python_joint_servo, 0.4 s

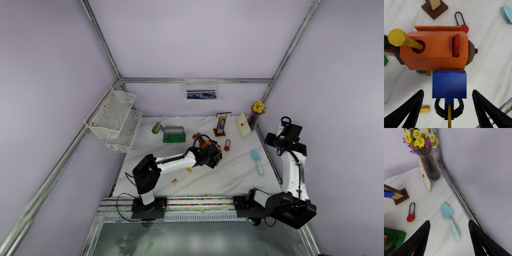R joints -26 65 67 -47 0 1, 292 -443 265, 63 -31 -71, -44 -90 0, 66. L joints -61 101 76 -35 -14 -22, 247 -57 132, 45 -31 -84, -58 -81 -1, 87. Camera -125 63 892, 63 -2 -77, -1 -100 1
right.servo_j([-0.452, 1.136, 1.177, -0.826, -0.008, 0.013])
right.gripper.move(0.066)
left.servo_j([-1.059, 1.764, 1.320, -0.603, -0.251, -0.381])
left.gripper.move(0.087)

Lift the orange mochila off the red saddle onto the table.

right.servo_j([-0.452, 1.136, 1.177, -0.828, -0.008, 0.013])
right.gripper.move(0.067)
left.servo_j([-1.048, 1.809, 1.280, -0.496, -0.237, -0.363])
left.gripper.move(0.086)
